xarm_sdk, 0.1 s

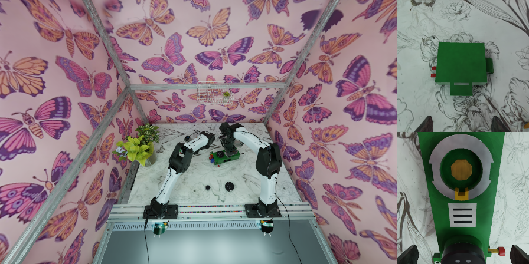R 358 -127 112, 1 1 -100, -97 -25 -1, 91. L 418 138 66, 32 63 -71, 90 -43 3, 56. Camera -114 77 889, 65 0 -76, -1 -100 0
right.set_servo_cartesian([358.2, -127.2, 111.5, -179.5, 0.7, -75.6])
right.set_gripper_position(838)
left.set_servo_cartesian([418.4, 138.4, 66.0, 177.2, -44.8, 66.6])
left.set_gripper_position(511)

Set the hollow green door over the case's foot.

right.set_servo_cartesian([358.3, -127.3, 111.5, -179.5, 0.6, -75.6])
right.set_gripper_position(850)
left.set_servo_cartesian([423.5, 149.7, 53.8, 177.4, -44.8, 66.2])
left.set_gripper_position(519)
